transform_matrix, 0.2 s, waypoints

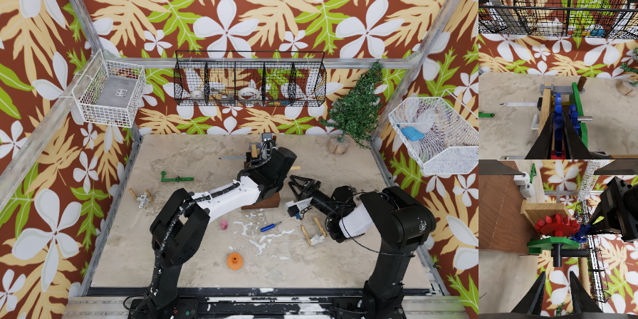R 389 -113 138, 70 71 0, 0 0 100, 35. L 447 -5 224, 93 6 -35, 7 -100 0, 9. Camera -125 85 874, 64 -1 -77, -1 -100 0
right matrix: -0.711 0.003 0.703 0.389 0.703 0.002 0.711 -0.113 0.001 1.000 -0.003 0.138; gripper: 0.035
left matrix: 0.352 0.067 0.934 0.447 0.023 -0.998 0.062 -0.005 0.936 0.000 -0.353 0.224; gripper: 0.009

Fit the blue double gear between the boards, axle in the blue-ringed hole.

right matrix: -0.711 0.003 0.704 0.389 0.704 0.001 0.711 -0.112 0.001 1.000 -0.003 0.138; gripper: 0.036
left matrix: 0.346 0.069 0.936 0.447 0.029 -0.998 0.063 -0.009 0.938 0.006 -0.348 0.215; gripper: 0.000
